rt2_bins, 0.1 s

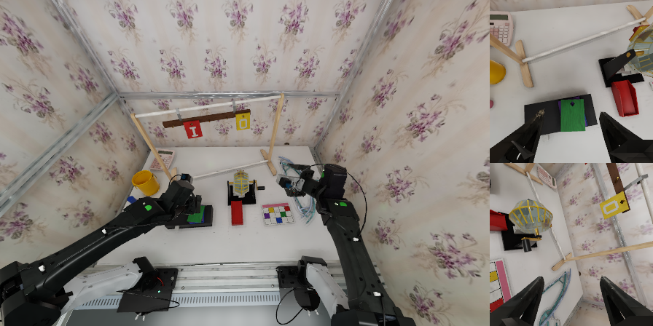R 317 -239 275, 76 54 -37, 55 -24 80, 79. L 261 160 175, 62 -6 -78, -10 -99 -1, 79. Camera -56 -60 791, 64 -2 -77, -2 -100 1

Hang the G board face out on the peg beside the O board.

0 128 128 128 128 128 128 34 129 128 124 128 128 128 34
